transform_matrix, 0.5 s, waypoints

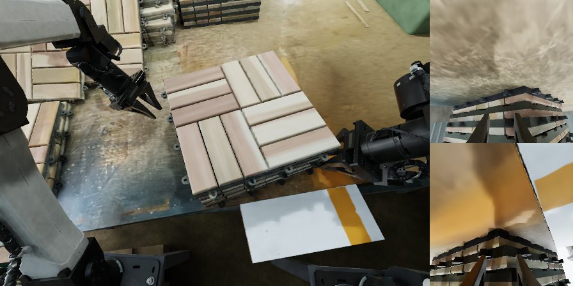R 246 -198 48, 12 46 -88, -94 33 4, 34. L 370 214 55, -15 -56 -82, 94 -34 6, 27. Camera 72 15 453, 46 8 -89, 5 -100 -6
right matrix: -0.304 -0.945 0.124 0.246 -0.823 0.326 0.465 -0.198 -0.480 0.039 -0.877 0.048; gripper: 0.034
left matrix: 0.309 0.940 -0.147 0.370 0.757 -0.337 -0.560 0.214 -0.576 0.062 -0.815 0.055; gripper: 0.027

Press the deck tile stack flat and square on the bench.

right matrix: -0.350 -0.925 0.147 0.242 -0.814 0.378 0.441 -0.200 -0.464 0.035 -0.885 0.030
left matrix: 0.650 0.754 0.098 0.316 0.555 -0.383 -0.739 0.199 -0.520 0.534 -0.667 0.075; gripper: 0.011
